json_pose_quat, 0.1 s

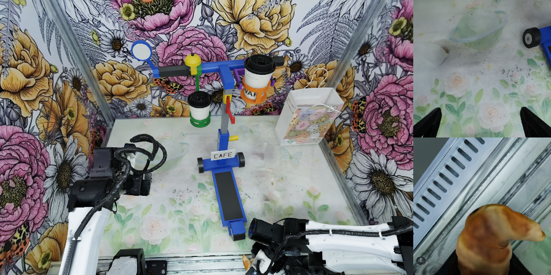R 17 -120 19, -19 25 -95, 76 65 2, 45. L 234 296 236, 57 -8 -82, -14 -99 0, 94. Camera -109 72 860, 64 -2 -77, -3 -100 0
{"right": {"position": [0.017, -0.120, 0.019], "rotation": [0.138, -0.414, -0.897, -0.075], "gripper": 0.045}, "left": {"position": [0.234, 0.296, 0.236], "rotation": [0.020, 0.952, -0.067, 0.299], "gripper": 0.094}}

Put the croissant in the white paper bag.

{"right": {"position": [0.017, -0.120, 0.026], "gripper": 0.042}, "left": {"rotation": [0.019, 0.952, -0.068, 0.299]}}
